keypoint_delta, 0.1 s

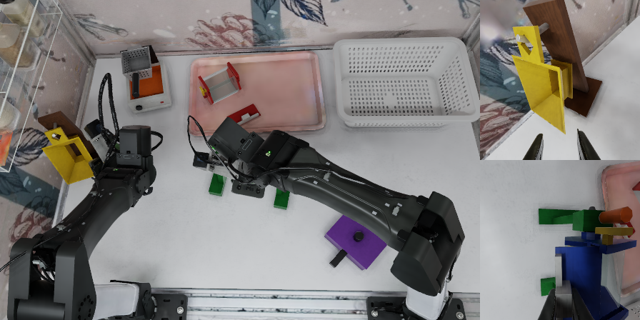R -51 734 289, -24 93 29, 21 -24 95, 14. L -404 763 346, -78 47 41, 59 34 74, 32. Camera 905, -8 91 40, 100 8 0

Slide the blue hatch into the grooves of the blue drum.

R498496502504499498499509473 L500500500503501503497498497
